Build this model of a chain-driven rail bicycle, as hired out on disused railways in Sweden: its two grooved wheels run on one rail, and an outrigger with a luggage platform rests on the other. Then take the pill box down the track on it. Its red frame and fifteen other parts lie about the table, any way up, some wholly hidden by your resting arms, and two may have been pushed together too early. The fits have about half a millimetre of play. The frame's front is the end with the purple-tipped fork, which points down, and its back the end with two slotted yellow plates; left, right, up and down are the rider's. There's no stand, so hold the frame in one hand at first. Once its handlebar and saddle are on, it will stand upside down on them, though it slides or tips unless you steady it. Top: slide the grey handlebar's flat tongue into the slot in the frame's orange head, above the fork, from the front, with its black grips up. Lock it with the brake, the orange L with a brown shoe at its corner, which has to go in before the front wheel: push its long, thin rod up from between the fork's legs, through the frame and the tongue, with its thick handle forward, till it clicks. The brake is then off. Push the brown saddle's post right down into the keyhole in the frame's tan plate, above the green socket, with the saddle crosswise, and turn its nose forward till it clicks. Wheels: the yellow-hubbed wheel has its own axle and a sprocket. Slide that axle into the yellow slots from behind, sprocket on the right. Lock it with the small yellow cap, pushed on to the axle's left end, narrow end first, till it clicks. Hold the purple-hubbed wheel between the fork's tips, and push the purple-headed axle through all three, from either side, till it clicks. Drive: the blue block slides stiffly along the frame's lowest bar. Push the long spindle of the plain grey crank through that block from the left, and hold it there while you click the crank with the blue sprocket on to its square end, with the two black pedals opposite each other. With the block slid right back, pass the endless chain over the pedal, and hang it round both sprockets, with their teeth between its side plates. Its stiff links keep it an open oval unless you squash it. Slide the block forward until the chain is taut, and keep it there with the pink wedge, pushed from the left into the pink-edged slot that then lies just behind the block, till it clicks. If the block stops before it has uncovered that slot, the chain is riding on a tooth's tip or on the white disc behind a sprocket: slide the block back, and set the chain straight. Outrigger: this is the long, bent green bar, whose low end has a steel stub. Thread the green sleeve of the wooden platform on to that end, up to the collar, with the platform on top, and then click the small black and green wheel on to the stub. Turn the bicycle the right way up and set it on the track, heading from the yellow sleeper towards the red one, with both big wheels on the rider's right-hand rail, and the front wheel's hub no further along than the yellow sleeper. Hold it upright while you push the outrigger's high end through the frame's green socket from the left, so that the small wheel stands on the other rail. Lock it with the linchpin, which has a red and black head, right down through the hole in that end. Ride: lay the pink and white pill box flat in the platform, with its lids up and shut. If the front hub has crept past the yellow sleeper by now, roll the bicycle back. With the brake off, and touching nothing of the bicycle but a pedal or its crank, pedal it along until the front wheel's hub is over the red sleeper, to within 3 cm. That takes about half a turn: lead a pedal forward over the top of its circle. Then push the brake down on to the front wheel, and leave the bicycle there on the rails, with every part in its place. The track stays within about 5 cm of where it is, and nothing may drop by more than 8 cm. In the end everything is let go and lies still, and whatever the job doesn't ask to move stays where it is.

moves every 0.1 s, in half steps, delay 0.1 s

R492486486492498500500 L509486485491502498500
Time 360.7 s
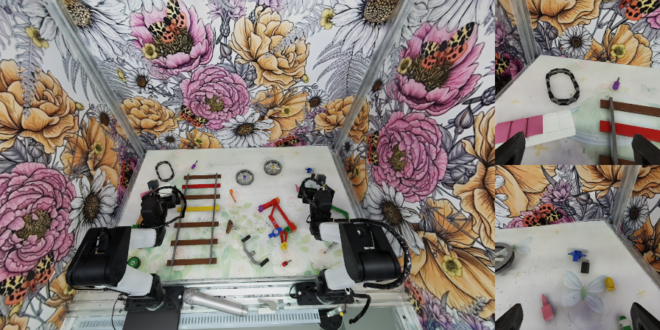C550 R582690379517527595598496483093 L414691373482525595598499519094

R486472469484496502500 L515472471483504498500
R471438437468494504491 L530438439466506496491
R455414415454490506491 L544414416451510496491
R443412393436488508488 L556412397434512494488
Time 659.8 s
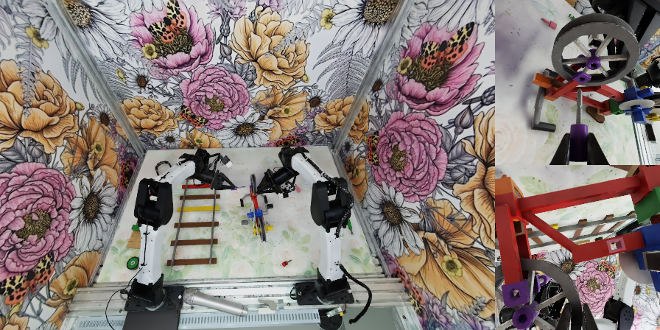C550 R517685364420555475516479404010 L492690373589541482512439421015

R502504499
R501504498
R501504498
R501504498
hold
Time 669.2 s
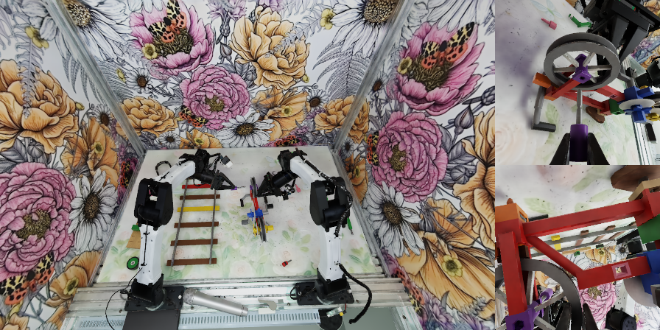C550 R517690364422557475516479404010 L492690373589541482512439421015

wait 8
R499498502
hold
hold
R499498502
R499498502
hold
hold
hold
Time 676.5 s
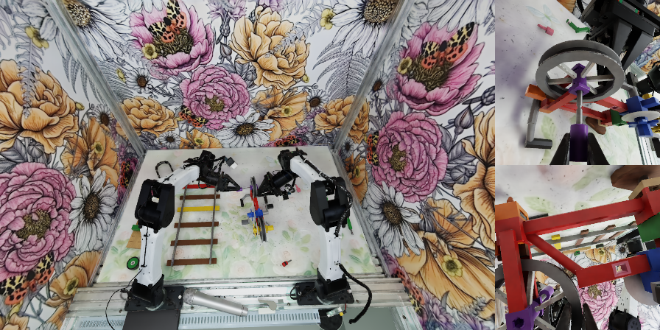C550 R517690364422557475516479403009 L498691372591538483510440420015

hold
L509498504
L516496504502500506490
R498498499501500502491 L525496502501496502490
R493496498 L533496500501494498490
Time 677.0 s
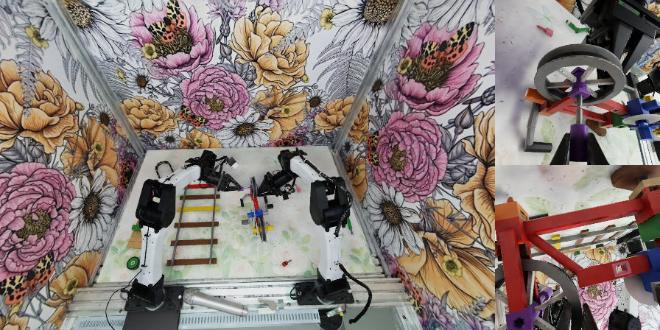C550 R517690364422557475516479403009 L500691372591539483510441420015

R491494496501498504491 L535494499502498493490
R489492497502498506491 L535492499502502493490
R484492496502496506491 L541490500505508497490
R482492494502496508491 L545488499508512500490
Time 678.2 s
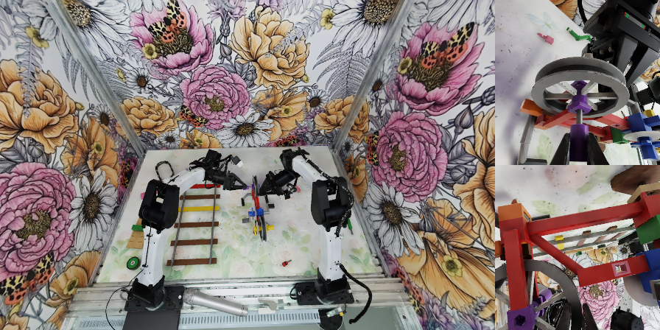C550 R519690365422558476514480403009 L506691374592536484511438422015

R472492487498494509491 L524490490510508499490
R481496490497496505491 L517496494509506502490
R486498493499498502491 L511498495507504502490
R488500495 L507500496507504502490
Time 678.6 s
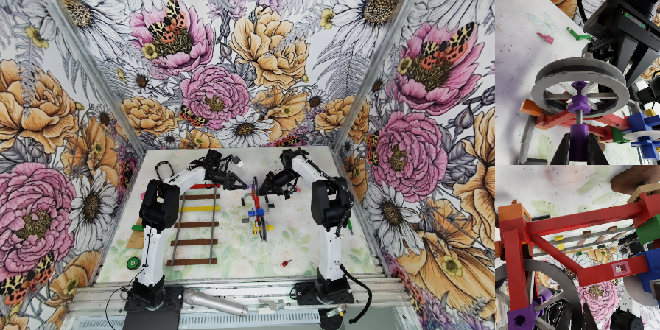C550 R519690365422558476514480403009 L506690374592537484511438422015

R488500495 L507500496505504503490
R488500495 L507500496504504501490
R488500495 L507500494
R488500495 L505500495
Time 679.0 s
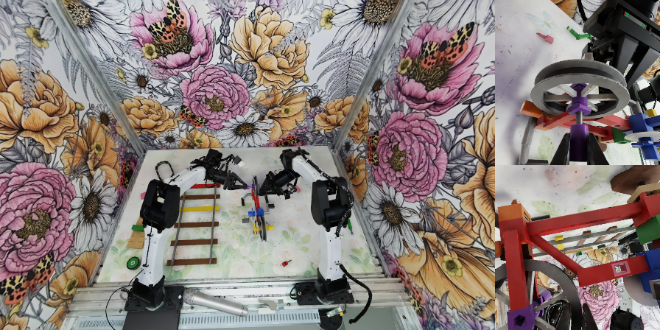C550 R519690365422558476514480403009 L506690374591537484511439421015

R488500495 L505500495
R490500494 L505500495
R490500494 L505500495
R493500496 L503500497
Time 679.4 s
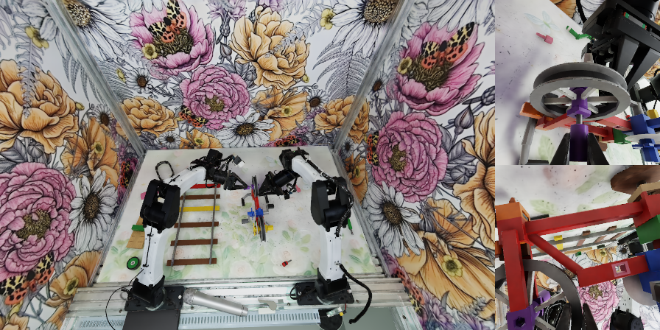C550 R518690365422558476515480403009 L506690374591537483510440421015

R493500498 L503500497
R495500497 L503500497
R495500497 L503500497
R495500497 L503500497
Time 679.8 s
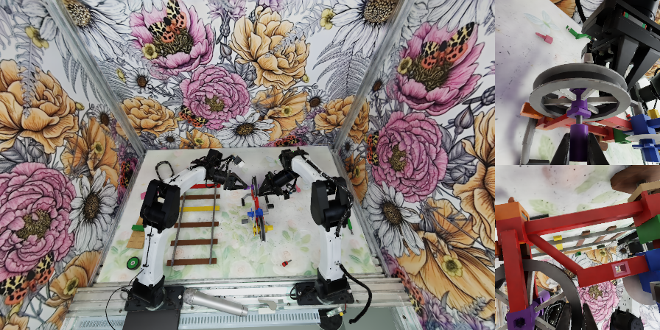C550 R518690365422558476515480403009 L506690374591538483510440420015

R496500499
R496500499
R496498499
R496500499
R496500499
R496498499
R496498499 L499500498501504502490
R496498499 L498500499499508504490
L496502499499510504490
L493504498499512502490
L487504497497508503490
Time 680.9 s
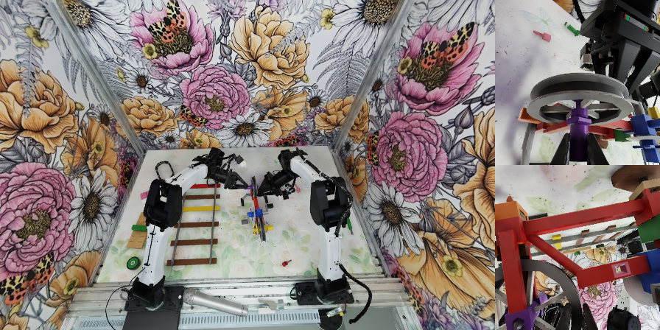C550 R517690364422557475516480403009 L507690374589540480508441420015

R504500501 L487504497496506501490
R504500501 L486504495
R504500501 L487504497
R505500503 L487506497
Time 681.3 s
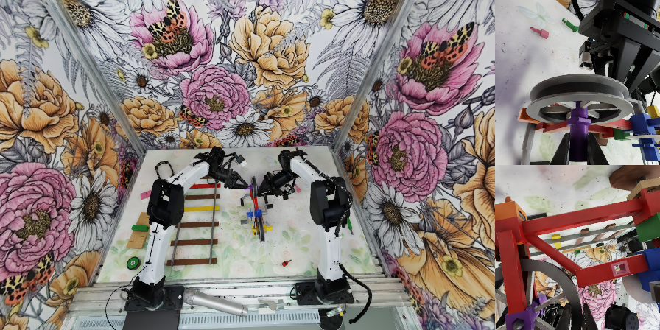C550 R517690364421557475516479404009 L507690374588541477507441420015

R505500503 L487504499
R496496499502498501491 L497500497501502496490
R487492497503496505491 L505496495500502494490
R480488495504494507491 L514492492501504496490
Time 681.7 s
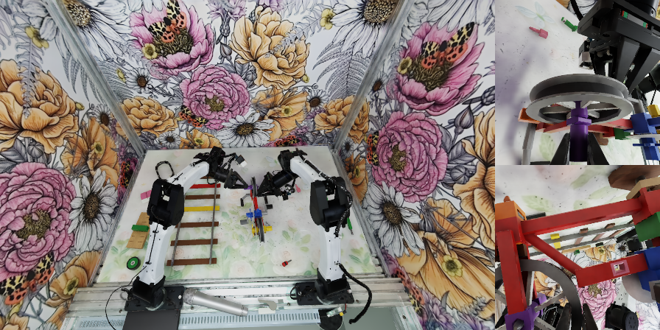C550 R517690364421556474516478404009 L507690374588541477506442419015

R473484491505492511491 L526488489501506496490
R473484492505494511491 L530488488502504493490
R473484492505494511491 L532488490504500491490
R473486492505494511491 L537490490505502486490
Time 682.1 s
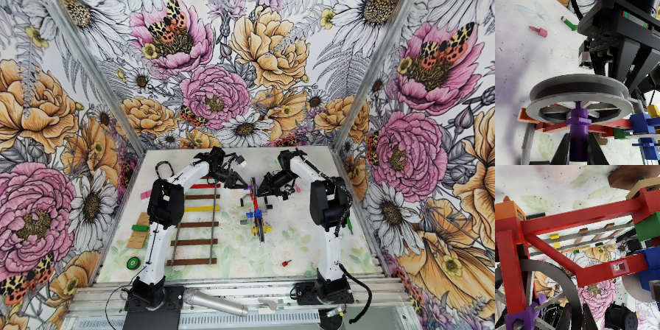C550 R517690364421556474516478404009 L507690374588541477506441420015

R473484492505494511491 L539488492505506486490
R473484492505494511491 L537486492505508495490
R473484492505494511491 L537484492505508503490
R473484492505494511491 L537484490506504498490
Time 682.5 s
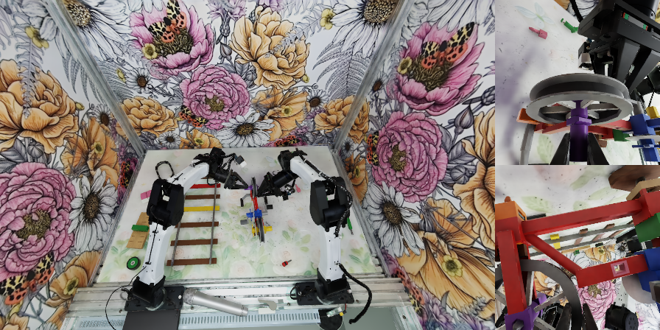C550 R517690364422556474516478404009 L507690374589540477506439421015

R473484492505494511491 L536486489508500492490
R471484493503494512491 L536488489509502485490
R471482493503494512491 L535488491510508483490
R471484493503494512491 L535488493508510490490
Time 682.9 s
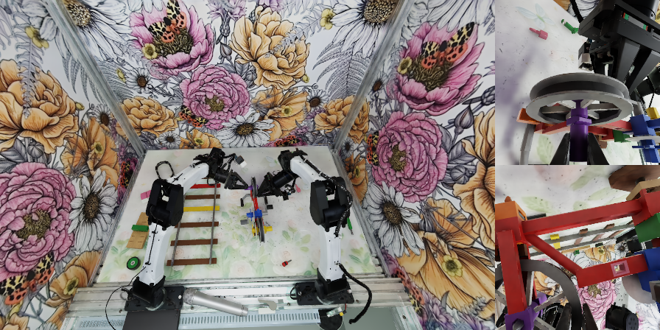C550 R517690364422556474516478404009 L507690373589539478507440420015

R471484493503494512491 L535486493507510496490
R483490498504496507491 L526492497503506497490
R495496503502500501491 L515496500504502499490
R499498504 L511498501504500499490
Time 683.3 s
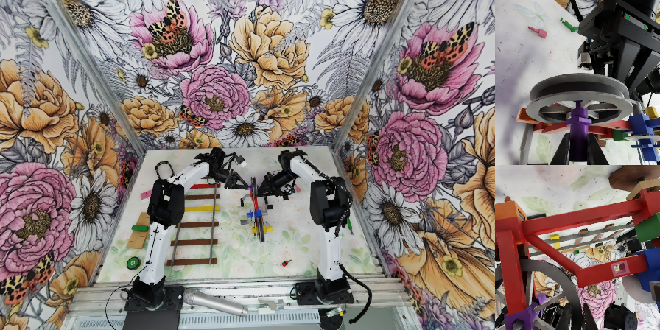C550 R517690364422556474516478404009 L507690374589539476506439421015

R503500505501502498491 L505502503502500501490
R503500505 L505502503
R503500505 L505500503
R503500505 L505502503
R503500505 L507500502
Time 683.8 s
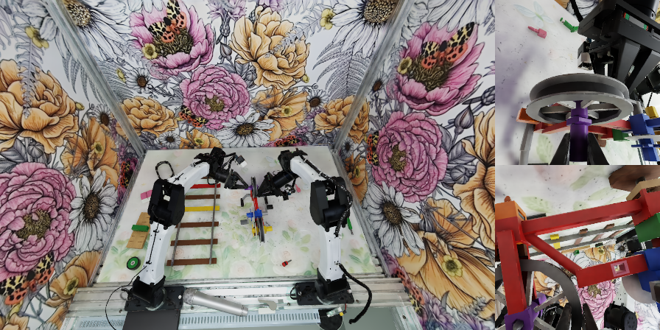C550 R517690364422556474516478404009 L507690374589540476506439421015

R503500505 L505500503
R503500505 L505500503
R503500505 L505500503
R503500505 L505500503
R503500505 L505500503
R503500505 L505500503
R503500505 L505502503
R501500504 L505502503
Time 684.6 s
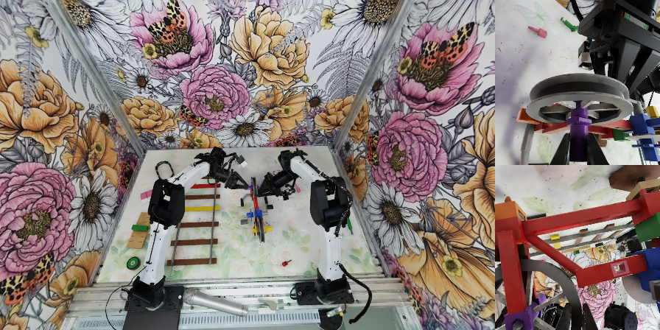C550 R517690364421556474516478404009 L508690374588540476506440421015

R501500504 L502502501
hold
hold
R506500498498500499491 L497500503
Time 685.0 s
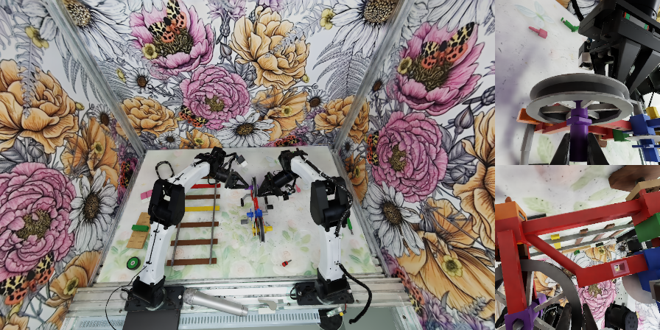C550 R517690364421556475515478404009 L508690374588540476506440421015

R509500496495502497491 L491500504
R509502496 L489500505500498500490
R509502496 L487500505
R509502496 L486502504
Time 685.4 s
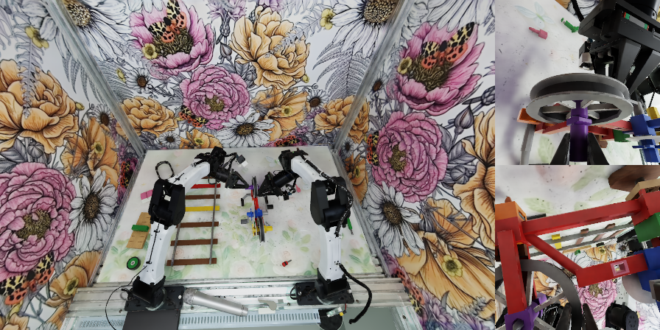C550 R518690364421556475515478404009 L508690374588540477506440420015

R510504497 L486502504
R505502495 L490500503
R498502494498498501491 L496500499
R499502496 L496500499500500500490
R499502496 L497500497
R497502497 L497500497
R497502497 L497500497
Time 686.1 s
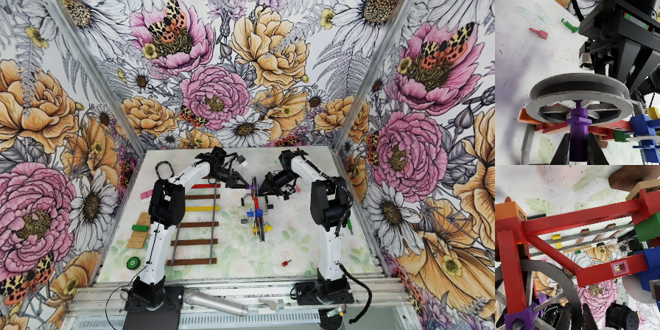C550 R518690364421556475515478404009 L508690374588540477506440420015

R497502497 L495500497
R499502496 L497500497
R499502496 L495500497
R497502497 L497500497
R499502496 L497500497
R499502496 L497500497
R497502497 L497500497
R499502496 L497500497
R499502496 L497500497
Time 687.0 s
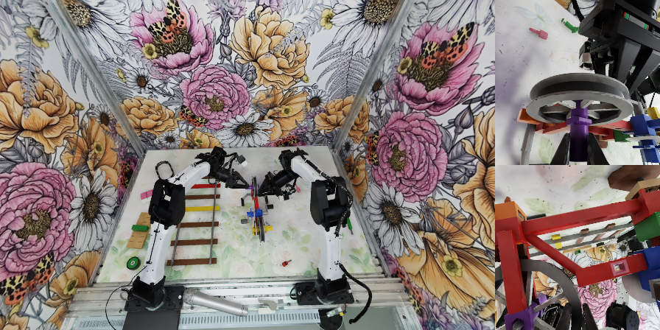C550 R518690364421556475515478404009 L508690374588540477506440420015

R499502496 L497500497
R499502496 L497500497
R499502496 L497500497
R499502496 L497500497
R499502496 L497500497
R510506499499500496491 L486494504500498500490
R521510503498504492491 L478486510499496498490
R519510503498504492491 L477486508
R519508503498504492491 L479486507
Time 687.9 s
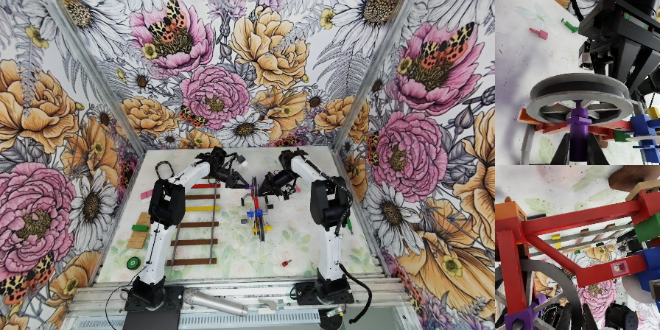C550 R518690364421556475515478404009 L508690374589540477506440420015

R519508501498504492491 L479486507
R519508503498504492491 L479486507
R519508503498504492491 L479486507
R519508501498504492491 L479486507
R516508500498504492491 L483488505
R514508498498502492491 L485488504
R514508498498502492491 L485488504
R514508498498502492491 L486488504
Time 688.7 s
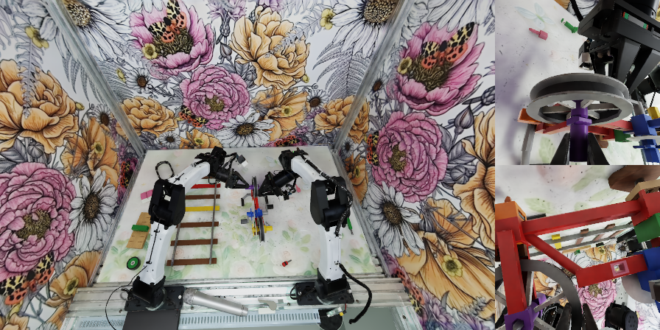C550 R518690364421556475515478404009 L508690374588540477506441420015

R506506498497500497491 L496496501500500500490
R499504498498500501491 L506504498
L506504498
L506504498
L504504499
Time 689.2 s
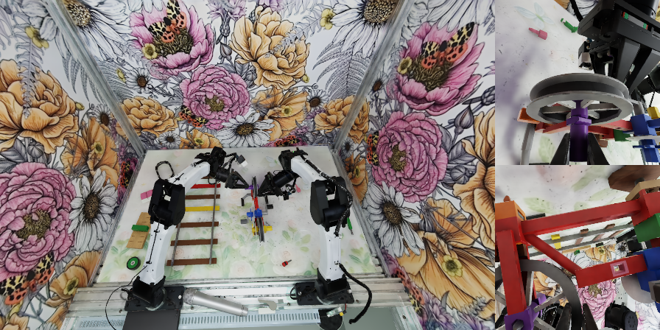C550 R518690364421556475516478404009 L508690374589540477506440420015

L506504498
L505504497
L504504499
L504502499
L504502499
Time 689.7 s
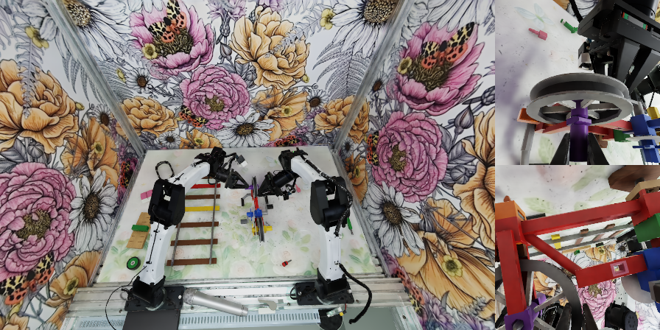C550 R518690364421556475516478404009 L508690374589540477506440420015

L504504499
L504502499
L504502499
hold
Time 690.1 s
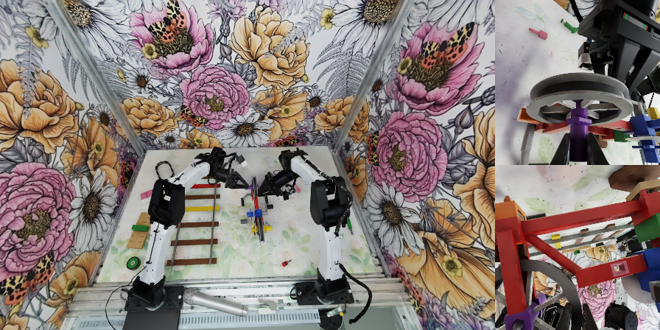C550 R518690364421556475516478404009 L508690374589540477506440420015

hold
R500500500498500501516
R499500502498500501516
R499498502498500501513
R497492503
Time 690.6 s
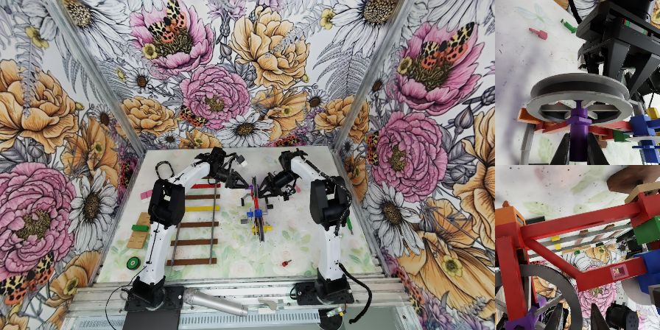C550 R518691364421556474515476404024 L508690374589540477506440420015

R497488503
R499490502
R505484505506498500500
R514478507
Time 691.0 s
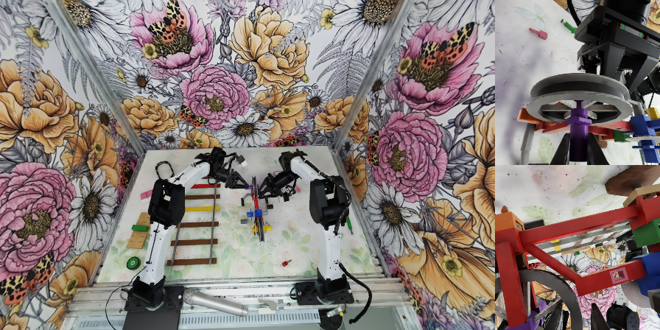C550 R518692364421556473515475404024 L508690374589540477506440420015

R530466513
R542454520506500500500
R553458521512494499500
R555466515518488497500
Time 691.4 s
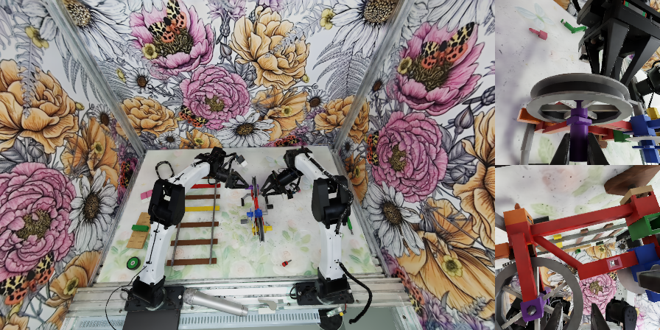C550 R523688366421556475514477404024 L508690374589540477506440420015

R557488504533474493500 L501500502500500500532
R556506500549464489500 L502496501500500500532
R560518499561452486500 L502496501500500500524
R565522504570446484500 L504490499
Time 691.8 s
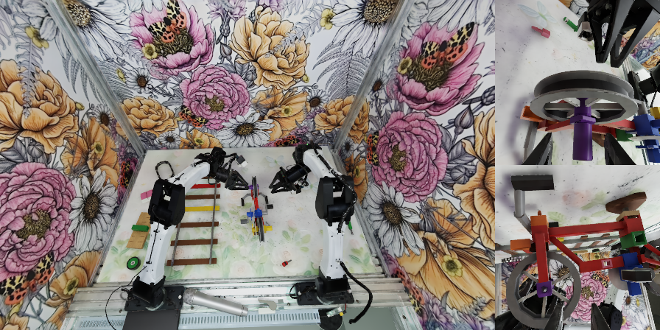C550 R533688368425561476523490403024 L508691375588542478508441420045

R573522504574440483500 L503490497498502494500
R578520505577436480500 L501492496498502494500
R579510510579430479500 L501492496498502492500
R580502514581426479500 L503492495498502492500
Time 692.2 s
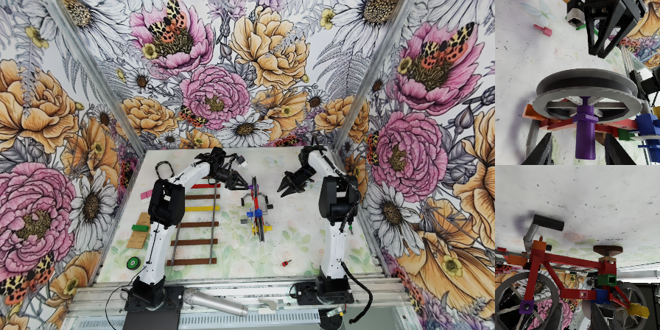C550 R544695368436573475548513413024 L507692375588543478508441420046

R583498518579422477500 L495486497498502492500
R586498515576420474500 L488478501498502492500
R591498516572418473500 L466470505498502494500
R593498515567416472500 L449460511498502494500
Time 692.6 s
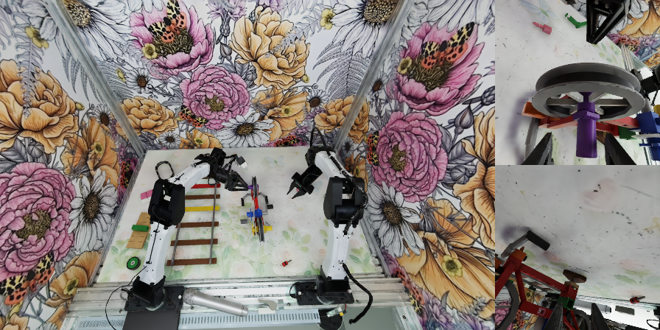C550 R556699368451584479576530442024 L507693374587543477508441420046

R596500519562412469500 L419462521500494500500
R598504518558412468500 L400476520498488509500
R600508518551408466505 L373498512493478520508
R602508517549408465505 L359494508495474528508
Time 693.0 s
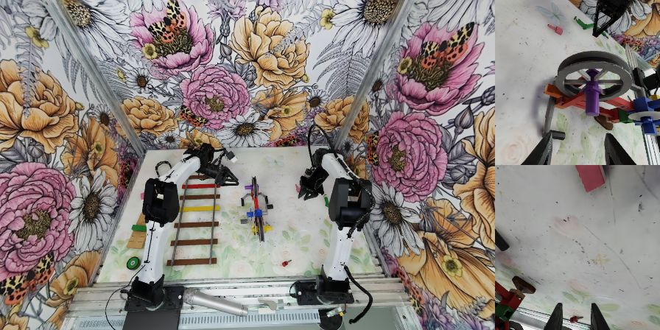C550 R570704367468593483594529483025 L494689379587546483515443419047

R602504517542406462500 L349486498498470533508
R603500517539406461500 L346478495503468534505
R604494518533406460500 L345484483501468537507
R605492516529406459500 L347492478499468537505
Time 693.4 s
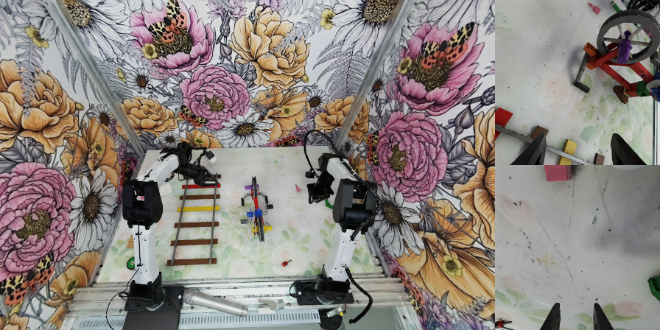C550 R584709365488598485595516527028 L469690380579562497539447425058

R603488515521410461500 L349500467496468538507
R600484511517414461500 L350506456492466539505
R596478512511418462500 L353506443489466538507
R591476509508422461500 L355504436489466538505
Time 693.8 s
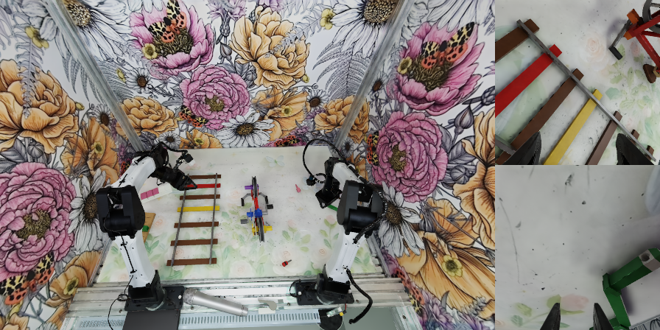C550 R597713362506599487577504564028 L443691375563577509562457435066

R574472514508436467500 L361502425487464537507
R560470515507450471500 L364504415485464537505
R541466522509468479500 L372506405483464538507
R529466524512480482500 L377508400480464536505
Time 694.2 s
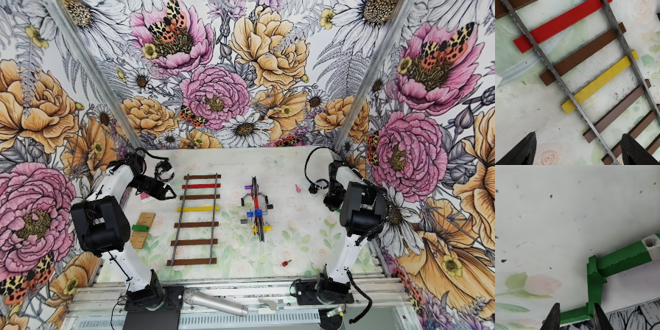C550 R607714360520597488555499583028 L420692363543589515581469451075

R520466520513490486500 L386512389479462537507
R515466519513494488500 L391516384478462535505
R513466519514496490500 L405534382478464533500
R513466519514498490500 L415550386479466530500
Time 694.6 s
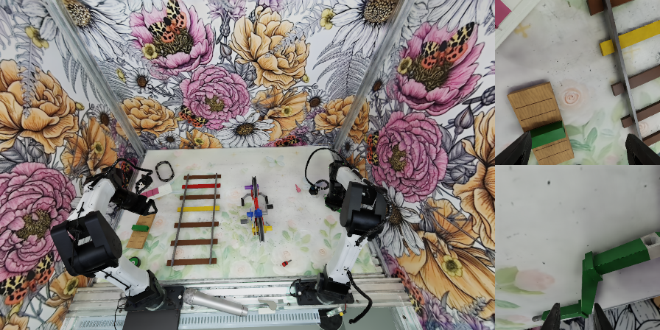C550 R608714361523597489550498587028 L401695345522597512594482470082

R510470516513498493500 L429568394478470528500
R507482511507500494500 L440576404482472525500
R503494505 L453562432487478520500
L463544452492482517500
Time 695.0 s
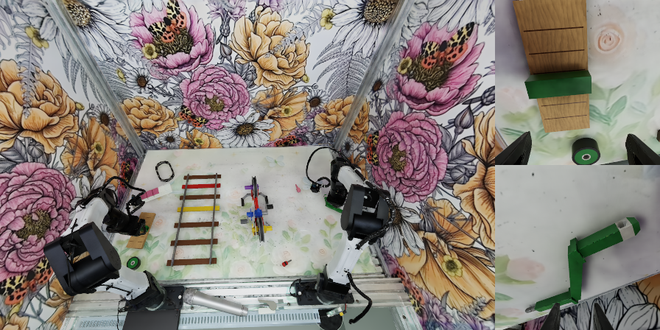C550 R610710363526596495549491587028 L391706326508600502599493486082

L475518482499488511500
R499502502 L486506495502492506500
L494498502502494501500
hold
